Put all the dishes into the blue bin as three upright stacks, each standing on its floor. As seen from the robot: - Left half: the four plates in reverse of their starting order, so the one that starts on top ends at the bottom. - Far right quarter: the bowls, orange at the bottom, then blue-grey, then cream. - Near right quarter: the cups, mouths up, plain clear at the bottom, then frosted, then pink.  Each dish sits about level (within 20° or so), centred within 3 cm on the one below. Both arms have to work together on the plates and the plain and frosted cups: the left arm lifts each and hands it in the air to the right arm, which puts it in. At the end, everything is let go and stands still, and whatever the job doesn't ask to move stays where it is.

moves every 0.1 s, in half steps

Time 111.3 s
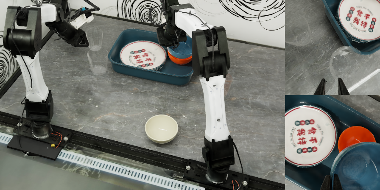C545 R524740560492586550598497520005 L442744564550580533568488428020

R509468569508498499500
R511484551504500499500
R507494540499498498500
R503496541
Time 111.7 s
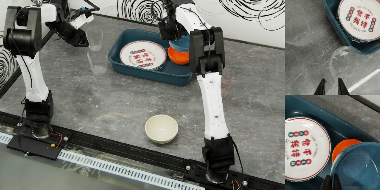C545 R526741569493587549598497520005 L442744564550580533568488428020

R501498535499498498500
R502492525
R501488516
R501486508502500499500
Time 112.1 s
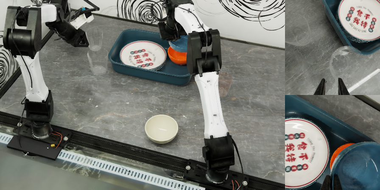C545 R526744572494588547598496520005 L442744564550580533568488428020

R500488506
R499492509503500501500
R499496509
R499498509503500501500
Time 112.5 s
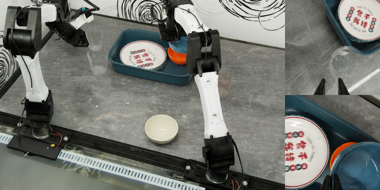C545 R526746572494589545598496520005 L442744564550580533568488428020

R499494509
R499492509
R499488509
R499484509
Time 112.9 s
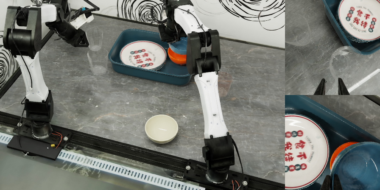C545 R526747572494589545598496520005 L442744564550580533568488428020

R499482509
R499484509
R498486507
R499492504
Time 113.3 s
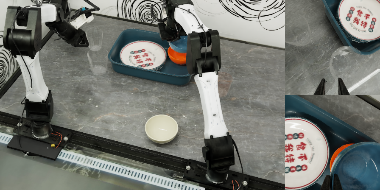C545 R526745573494589546598496520005 L442744564550580533568488428020

R499496503
hold
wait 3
R500520500496500499500
R500540500491500499500
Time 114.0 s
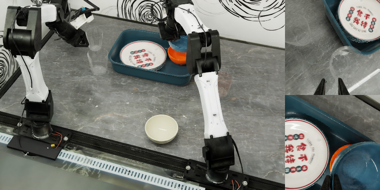C545 R526746573494588546598497520005 L442744564550580533568488428020

R500554500489500499500
R501560496487500498500
R503548495489500498500
R503536495493500498500
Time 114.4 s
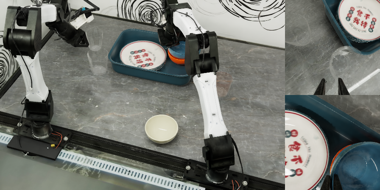C545 R526754573495591541598497520005 L442744564550580533568488428020

R501518496
R501508496
R501508496
R501508496
R501508496497500499514
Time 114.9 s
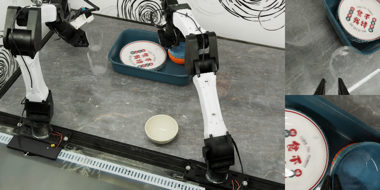C545 R526755574495591541598497520007 L442744564550580533568488428020

R501508496498500501512
R501508496497500499508
R502510493
R503510490
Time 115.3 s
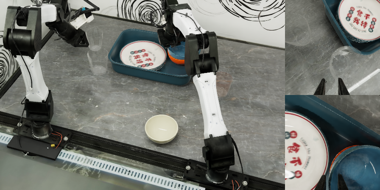C545 R526755574494590542598497520017 L442744564550580533568488428020

R503510490
R502492482
R502468476
R500454449497494499500
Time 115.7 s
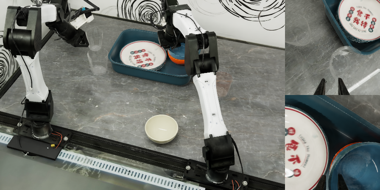C545 R527756572495592539598496521017 L442744564550580533568488428020

R495440428499490498500
R492426420505490496500
R479422431515488499500
R470440430515486499500
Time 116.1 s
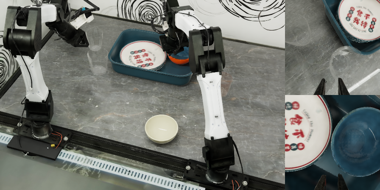C545 R527752558496593535597495525017 L442744564550580533568488428020

R466462425512486498500
R474472450513490500500
R477472451515492499500
R478470448515492499500
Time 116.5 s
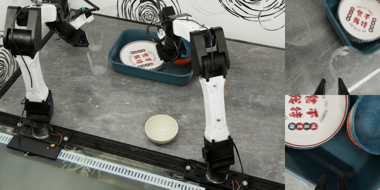C545 R524753545495594535595494530017 L442744564550580533568488428020

R477468432514490497500
R479464450515492499500
R479466450515492499500
R481472445512492498500
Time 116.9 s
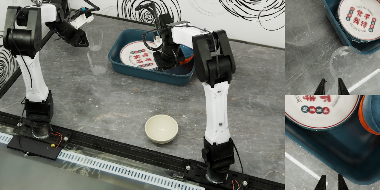C545 R521751534495593537593491535017 L442744564550580533568488428020

R479482427509492497500
R481478443510492499500
R481476445510494499500
R483478443510496499500
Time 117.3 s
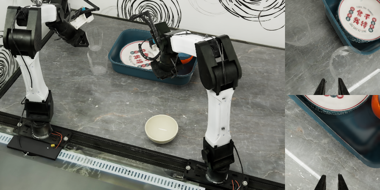C545 R519751523495593537590489541017 L442744564550580533568488428020

R481484426508494497500
R484484440508496499500
R485484442508498499505
R486486439508498499505
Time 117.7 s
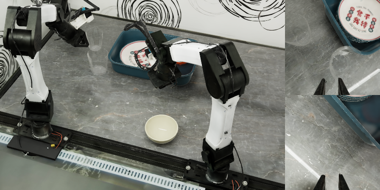C545 R516751511494592538588486546020 L442744564550580533568488428020

R483490424508496497500
R486488439506498500500
R488488441506500500500
R491492436506500498500
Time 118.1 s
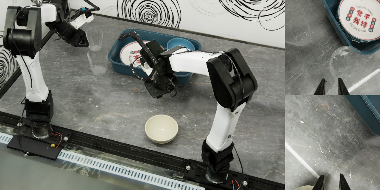C545 R513751500493592540585485550021 L442744564550580533568488428020

R489498417503498497500
R492496433
R497494436503502495500
R500498430503502495500
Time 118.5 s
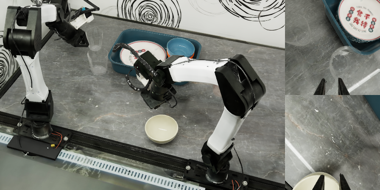C545 R509751489492591540582483555021 L442744564550580533568488428020

R496502415502498493500
R502500432503502495500
R504498437503504495500
R506498443502506493500
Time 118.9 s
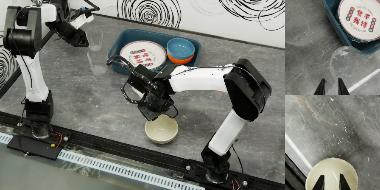C545 R507752477491591540579482559021 L442744564550580533568488428020

R505500439502504493500
R508500449502504493500
R512500460503506495500
R515498476503508495500
